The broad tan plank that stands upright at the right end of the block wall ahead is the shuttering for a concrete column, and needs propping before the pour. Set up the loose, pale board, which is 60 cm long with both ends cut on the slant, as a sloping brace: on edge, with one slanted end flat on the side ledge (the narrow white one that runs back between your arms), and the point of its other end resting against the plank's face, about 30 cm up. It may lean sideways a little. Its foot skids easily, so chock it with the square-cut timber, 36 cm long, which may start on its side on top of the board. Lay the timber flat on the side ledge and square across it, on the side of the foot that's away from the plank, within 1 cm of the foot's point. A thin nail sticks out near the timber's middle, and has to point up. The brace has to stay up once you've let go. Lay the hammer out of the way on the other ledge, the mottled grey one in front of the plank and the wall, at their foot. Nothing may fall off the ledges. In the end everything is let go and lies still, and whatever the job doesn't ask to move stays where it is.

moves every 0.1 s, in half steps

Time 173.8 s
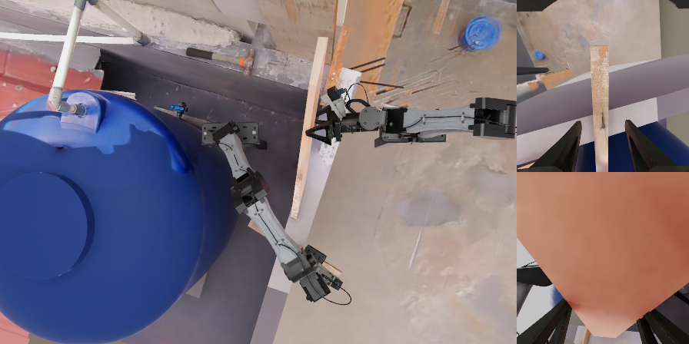C599 R495798278401512497508580560078 L499830166511597479449487415060

R513558511499498488490
R512552507499498488490
R511550503499498488490
R511550501499498490490
R511550501499500490490
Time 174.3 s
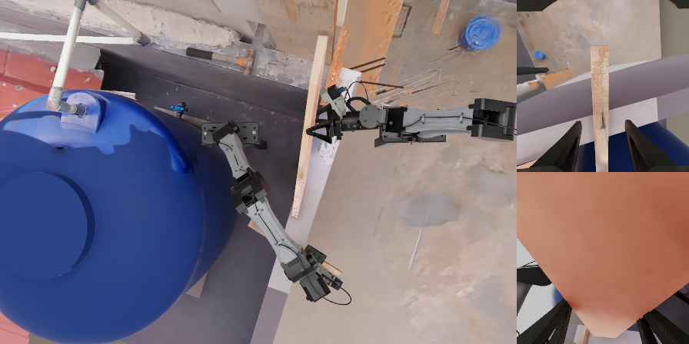C599 R495799279401512496507580559078 L499830166511597479449487415060

R511550503501500487490
R511550503501500487490
R509540504499500490490
R505526503500500494490
R502510500
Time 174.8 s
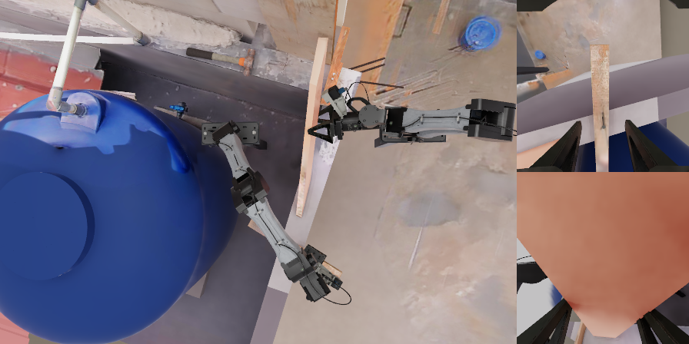C599 R497805279402517496511580559078 L499831167510597479449487415060

hold
hold
hold
hold
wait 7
R500502502 L500514500
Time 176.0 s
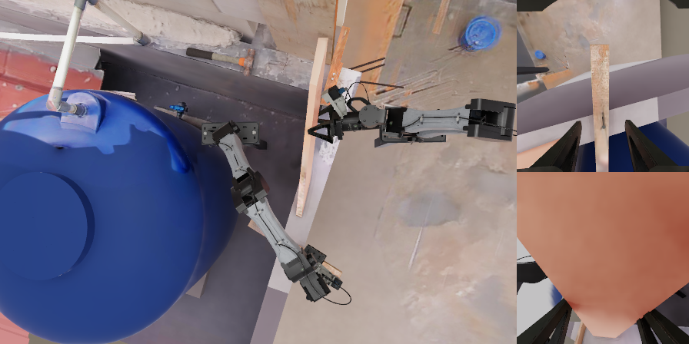C599 R497805279401516496511580559078 L499831166511597479449487415060

R501502504 L500532498
R501502504 L498544500
R501502504 L498546500
R501502504 L498528500
R501502504 L496524501
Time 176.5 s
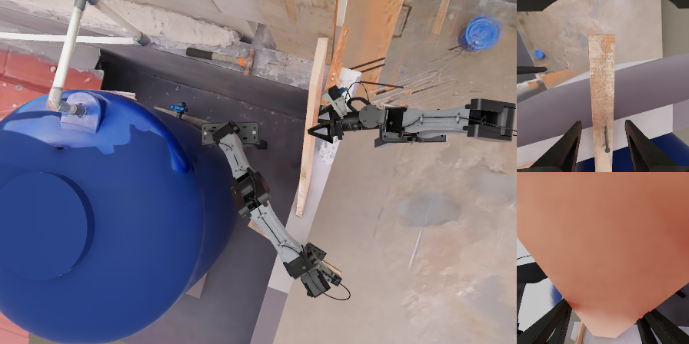C599 R497805279401516496511580559078 L499841166510597479450487415060

R501502506 L499524496
R501502506 L498528499
R501502504 L496520499
L496518499
L496518499498502500500
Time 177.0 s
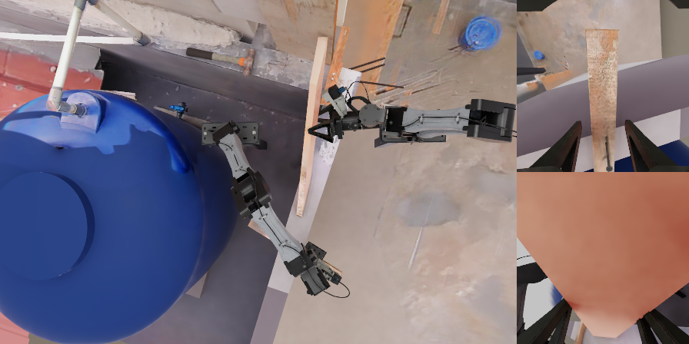C599 R497805279401516496511580559078 L500845166511597478449487415060

L496522499
L494516501
L498510499
L499512496
L498516499
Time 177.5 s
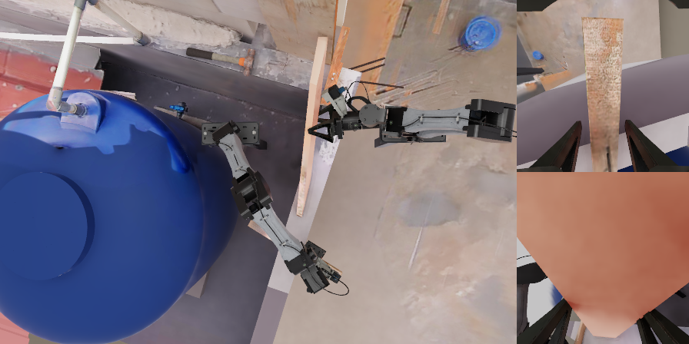C599 R497805280401516495511580559078 L499848166511597478449486415060

L498512499
L496510501
L496508501
L498506499
L498506499
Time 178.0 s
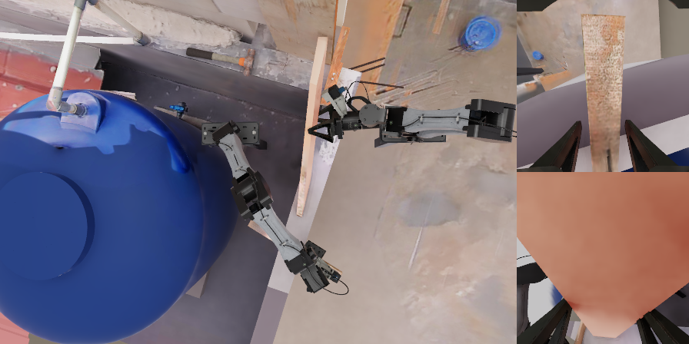C599 R497805280401516495511580559078 L499849166511597478449486415060

L498504499
L498504499
L498504499
L498504499
L500504498
hold
hold
hold
L502504500
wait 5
L501496498
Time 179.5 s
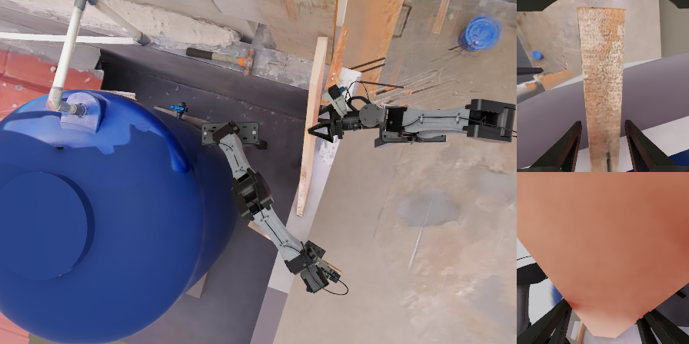C599 R497805280401516495511580559078 L499850166510597478449486415060

L502496500
hold
hold
L500498500500498500460
L500498500500498500460
L502498500500498500461
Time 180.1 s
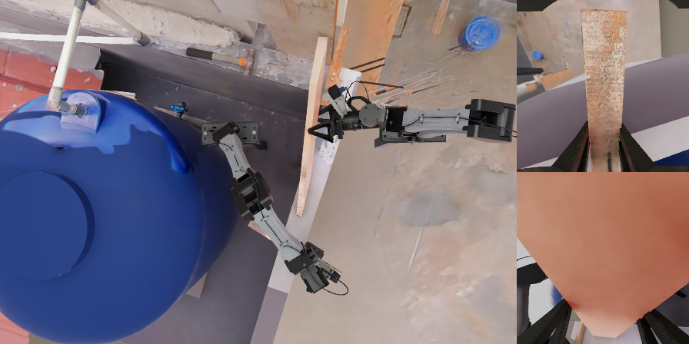C599 R497805280401516495511580559078 L499850166510597478449486415036

L500498500500498500465
L500496498500500500465
L500498500500500500465
L502480501
L503464505
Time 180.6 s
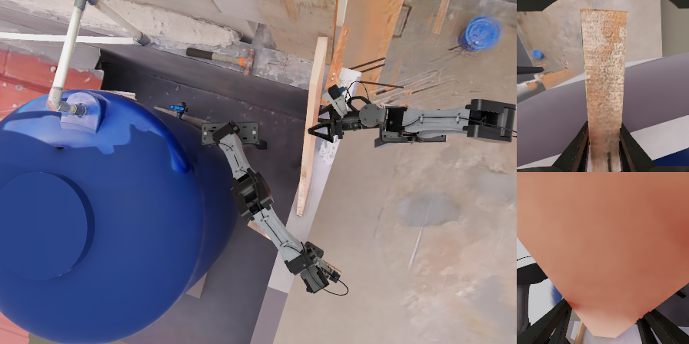C599 R497805279401516495510580559078 L498849167509597479449487415036

L508462525501492498490
L515466544503486495490
L518468563504480493490
L520468578506476492490
L526460562501478489490
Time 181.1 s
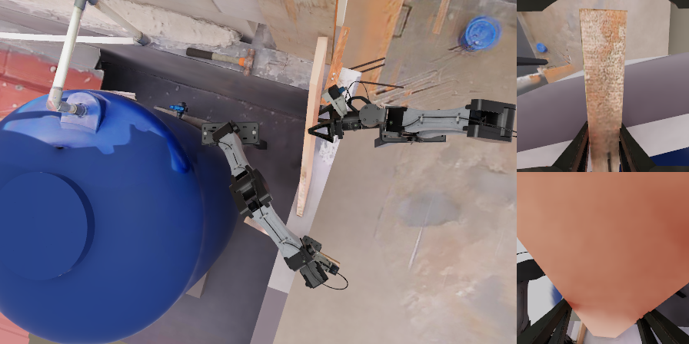C599 R497805279401516495510580559078 L497850174509598485454491412036

L529462559501478487490
L526464553501480487490
L522466554503482489490
L522466548501482489490
L521466542501484489490
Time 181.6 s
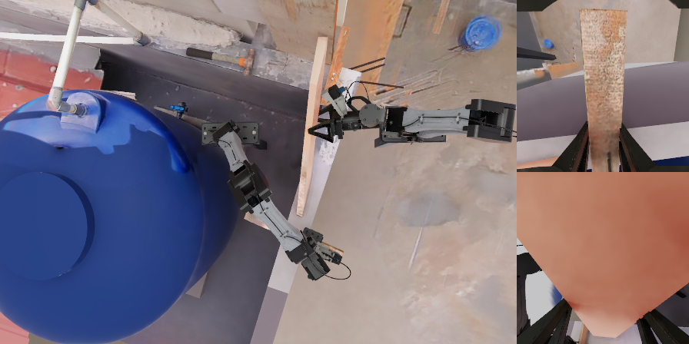C599 R497805279401516495510580559078 L499850181512599489461495408036

L520466538499486490490
L519466536499486490490
L519466536499486490490
L519466536499486490490
L518466537499488490490
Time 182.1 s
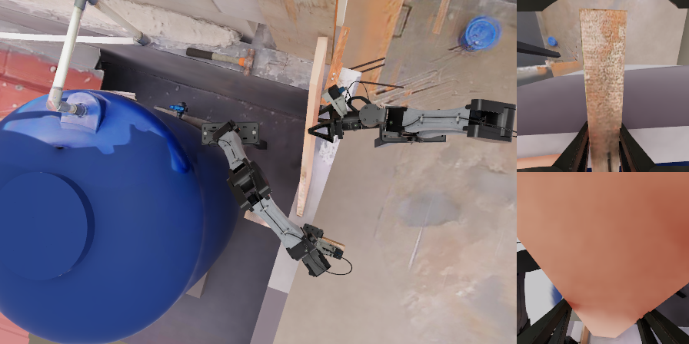C599 R497805279401516495510580559078 L500850185513599492465497406036

L516466529498490490490
L516466523498492490490
L515468519498492492490
L513468519498492492490
L515468519498492492490
L515468519498492492490
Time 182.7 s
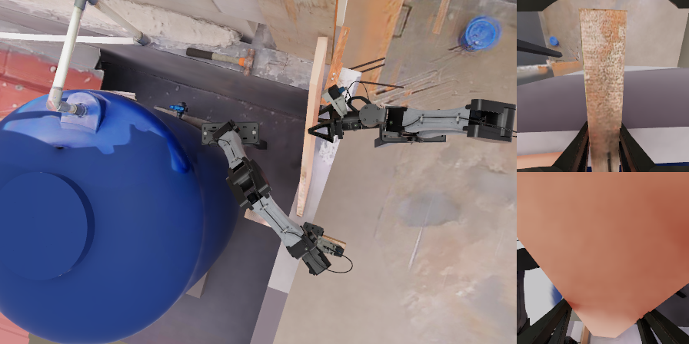C599 R497805279401516495510580559078 L501848187515599493467498406036

L512472515498494492490
L507480511499496494490
L501494506
hold
L498506500
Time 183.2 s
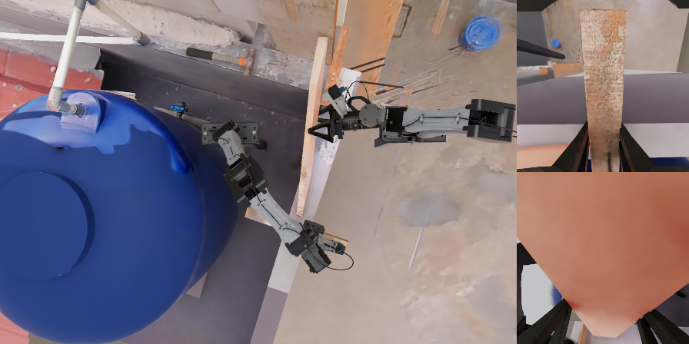C599 R497805279401516495510580559078 L502845189518598492469498405036

hold
hold
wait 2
L501508506
L503514512
L503512512
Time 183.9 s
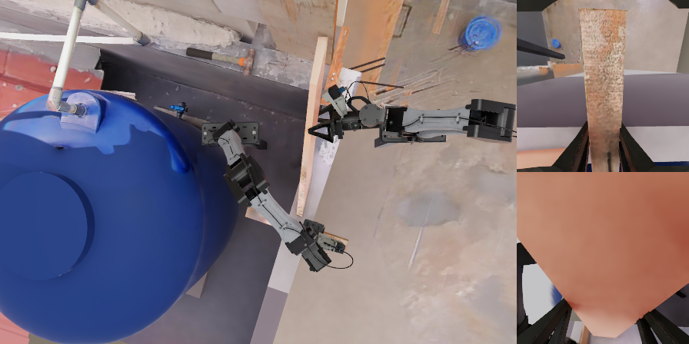C599 R497805279401516495510580559078 L502847190518598492470498405036

L505510511
L506506509
L502508510
L502506510
L502502508
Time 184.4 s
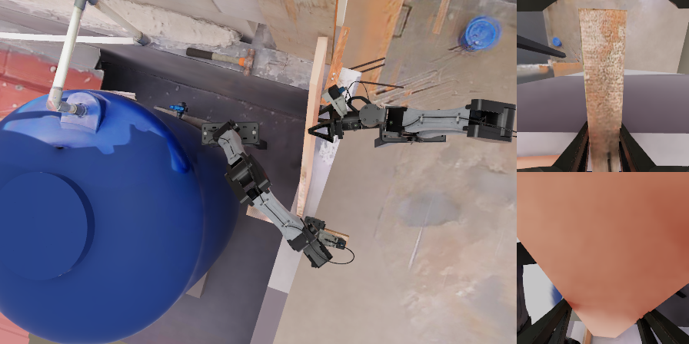C599 R497805279401516495510580559078 L503849192518598493471498404036

L504502507
L504506509
L504506509
L504506509
L504506509
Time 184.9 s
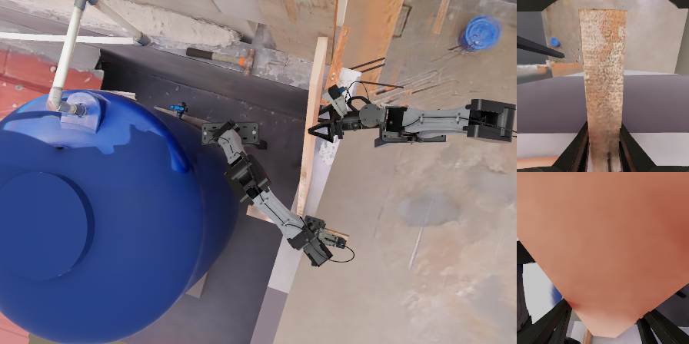C599 R497805279401516495510580559078 L503849192518598491471497404036

L504506509
L504504509
L502504508
L502504508
L502504508
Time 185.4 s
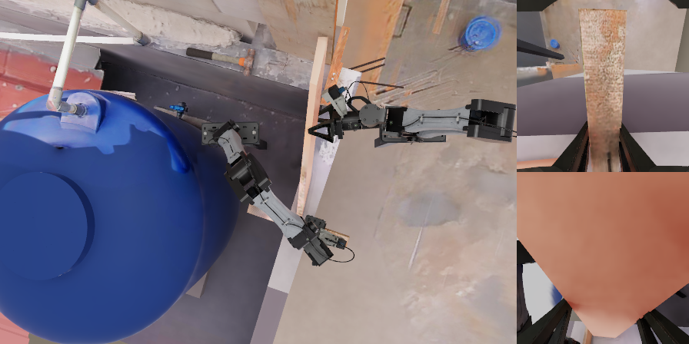C599 R497805279401516495510580559078 L503849192518598491468497405036

L501504506
L501504506
L501504506
L501504506
L501504506
L501504504
L501504504
L501504504
L501504504
L501504504
L501504504
L501504504
L501502504
L501502504
L501502504
hold
L501500504
L501498504
L501496504
L502496501
L502496501
L502496501
L502496501
L502496501
L502496501
L502496501
hold
L495496487494502500467
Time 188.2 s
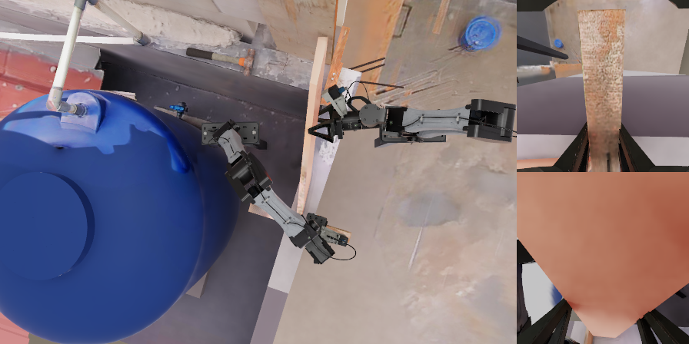C599 R497804279401516495510580559078 L505850194520598494471500404035

L492496484494504501467
L488496486494504501467
L491496488494504501490
L491496488
L491498488
L491498490
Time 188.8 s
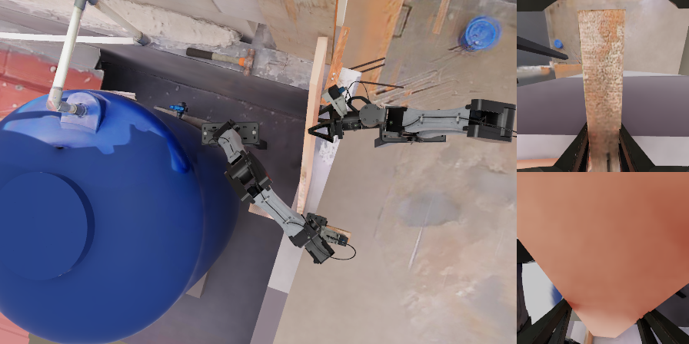C599 R497804279401516495510580559078 L505849194520598493471499404035

L493498489
L494498491
L494498493
L496498493
L497498495
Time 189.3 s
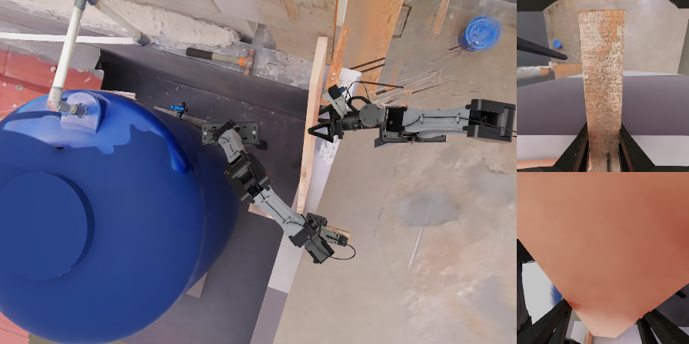C599 R497804279401516495510580559078 L505850194519598492470499405035

L499496494
L499496496
L501496498
L501496498
L501496498
L501496498500500498529
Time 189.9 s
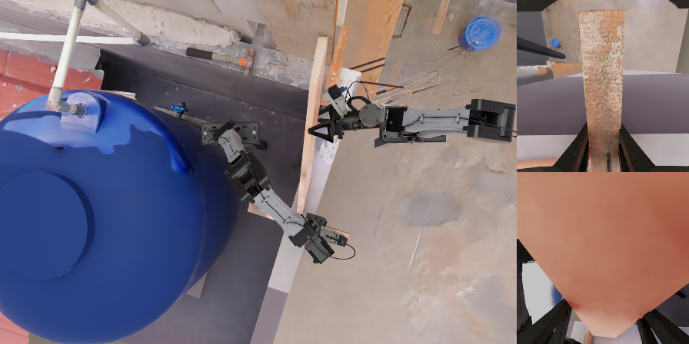C599 R497804279401516495510580559078 L504850194518598491470497405036

L501496498500500498529
L501496498500500498524
L501496498
L502496500
L502498500
L502480500
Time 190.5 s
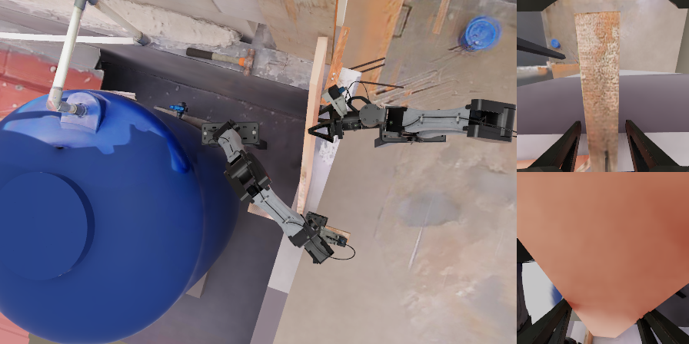C599 R497805279401516495510580559078 L504849193519598491470497405062

L502462500
L503426495
L508394482
L512378466494498493500
L511378460494498493500
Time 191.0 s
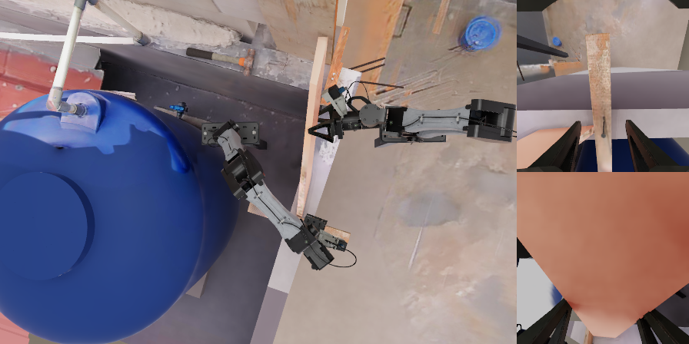C599 R497805279401516495510580559078 L503834192517598493468498405062

L508402465494498493500
L507428471497496495500
L506468484
L510494489
L510516498504496501500
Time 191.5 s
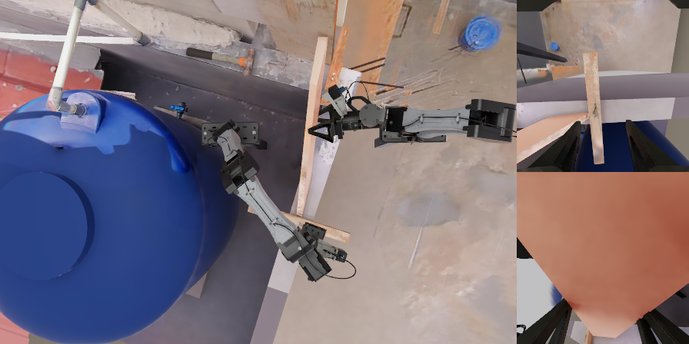C599 R497805279401516495510580559078 L502819188519597489468495405062

L508520500504496501500
L508520500504496501500
L508520500504496501500
L508520500504496501500
L508518500
L506512500
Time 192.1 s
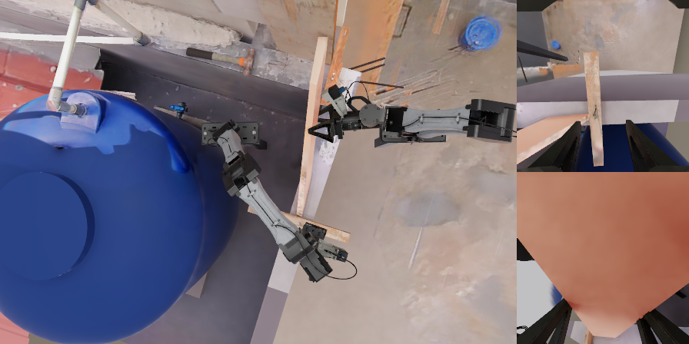C599 R497805279401516495510580559078 L503821188519598491469497405062

L504504501
hold
hold
hold
R500500500500500500515
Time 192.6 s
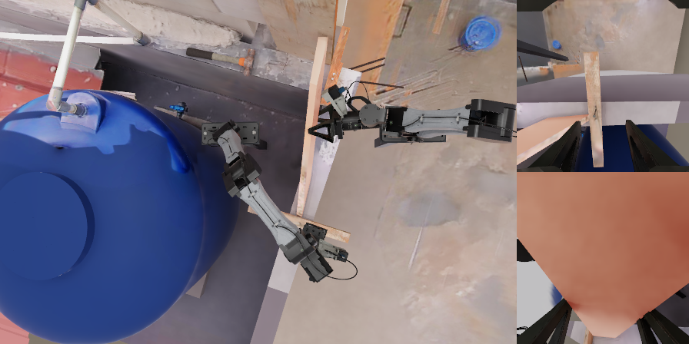C599 R497805279401516495510580559079 L503822188519598491470497405062

R500500500500500500515
R500500500500500500513
R500500500494500500500
R500500500490502501500
R500500500490502501500
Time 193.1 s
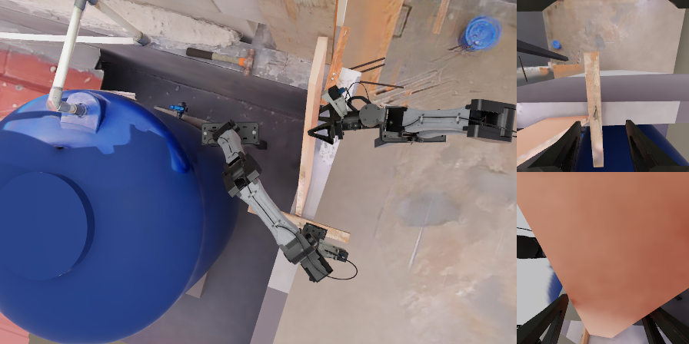C599 R497805279401516496510578562092 L503822188519598491470497405062

R500500500492500500500
R500498500494500500500
hold
hold
hold
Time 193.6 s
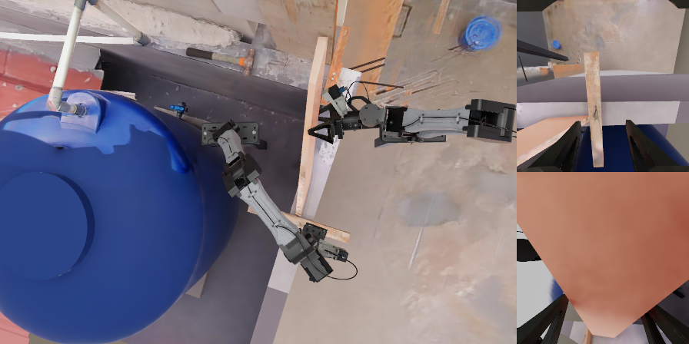C599 R497805280401517496511580559092 L503822188519598491470497405062

hold
R502498501
R507500502
R509498502
R513500501
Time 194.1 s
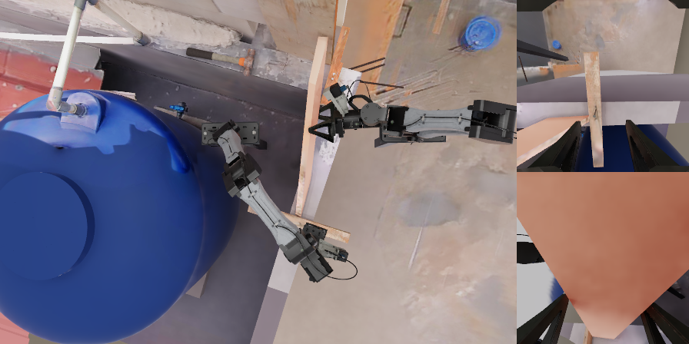C599 R498804281401516497511580559092 L503822188519598491470497405062

R514502499
R514502497
R514502497
R514504499
R514506499
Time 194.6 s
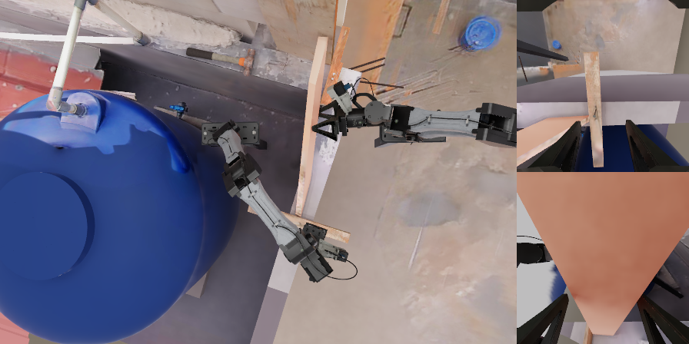C599 R500804282401516498511580559092 L503822188519598491470497405062

R514506499
R512504499
R514504497
R514502497
R514502497
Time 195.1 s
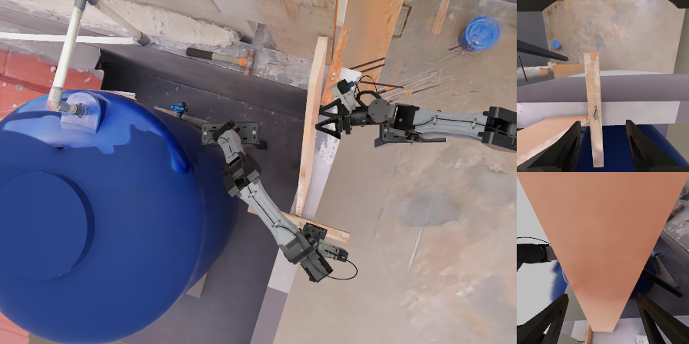C599 R503803283401516498512580558092 L503822188519598491470497405062

R512502497
R512504497
R521498503
R529492509
R531482509505494503500
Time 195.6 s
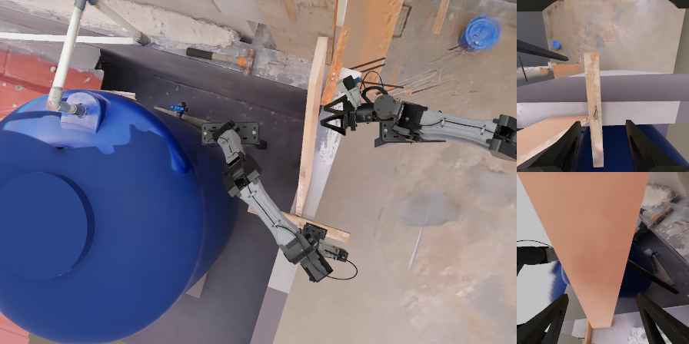C599 R507803287401517500514581557092 L503822188519598491470497405062

R528478503505492505500
R522478498505490503500
R513480493505490503500
R508474492505490505500
R509470494506490507500
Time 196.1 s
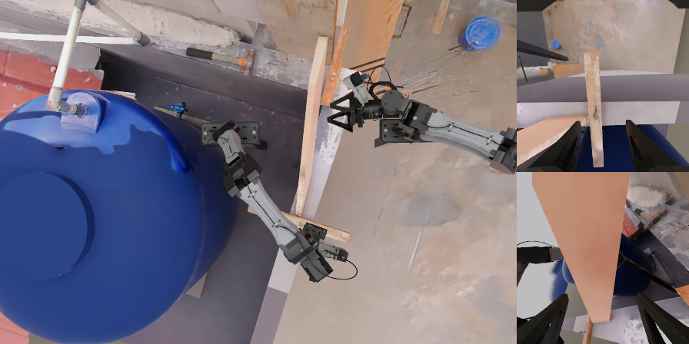C599 R511803288402518499514581556092 L503822188519598491470497405062

R510466499508492506500
R510464498508492506500
R510460498508492508500
R507458496509492510500
R504462493508492508500
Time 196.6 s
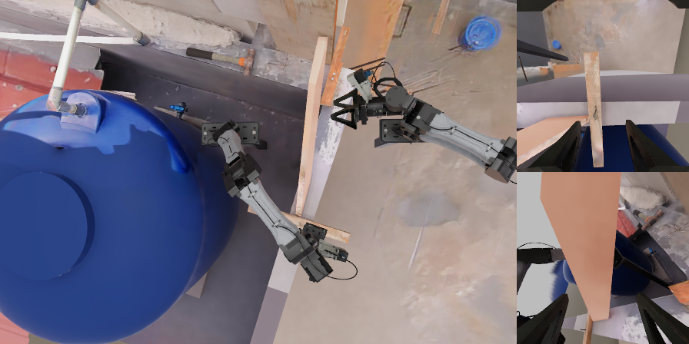C599 R514802290402518498514582556092 L503822188519598491470497405062

R499466490508492506500
R498466492508494508500
R499466494508494508500
R499468494508496506500
R499472496508496506500
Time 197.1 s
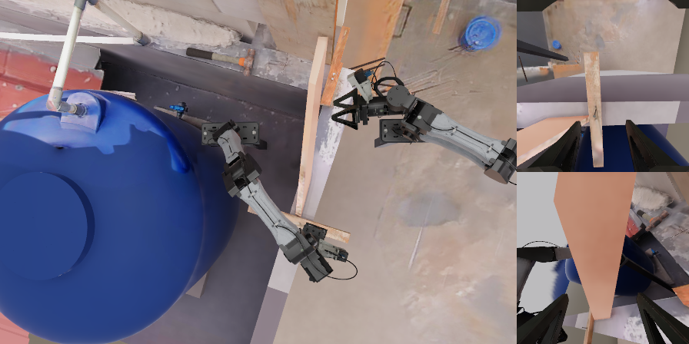C599 R514799289401516497511581558092 L503822188519598491470497405062

R499484496505498503500
R499496496
hold
hold
hold
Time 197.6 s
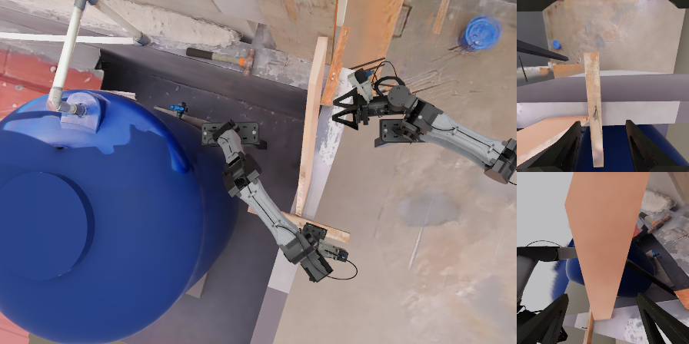C599 R514798289401515496510580559092 L503822188519598491470497405062

hold
hold
hold
hold
hold
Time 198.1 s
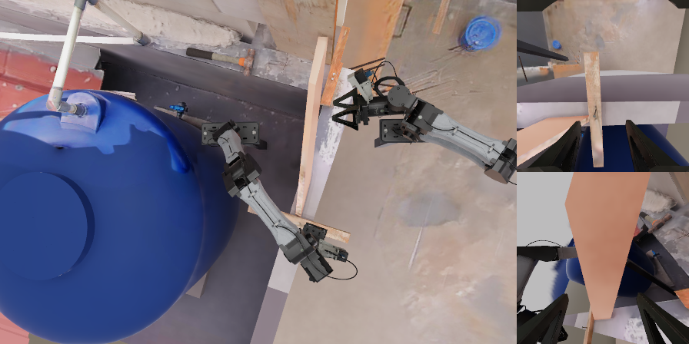C599 R514798289401515496510580559092 L503822188519598491470497405062

hold
hold
hold
hold
hold
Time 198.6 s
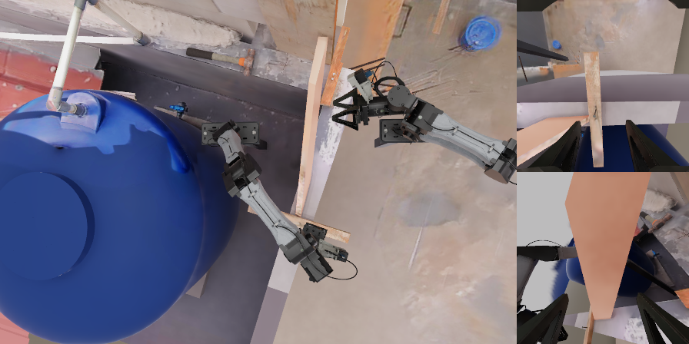C599 R514798289401515496510580559092 L503822188519598491470497405062

done
